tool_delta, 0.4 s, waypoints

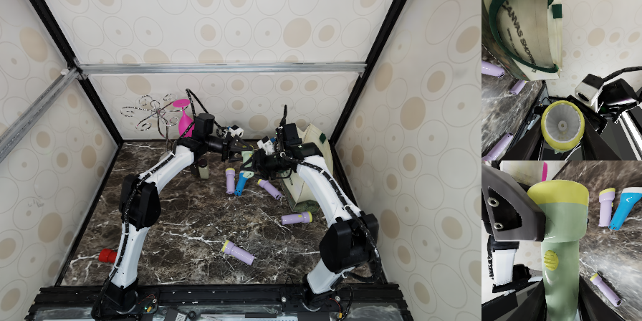R 27 610 468, -80 58 18, 59 81 0, 35. L 31 604 541, 97 12 -23, 12 -99 0, 44. Camera 878, 1 77 64, 100 -1 0

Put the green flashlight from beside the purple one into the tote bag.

R500499499500500499485 L501500500501500500515
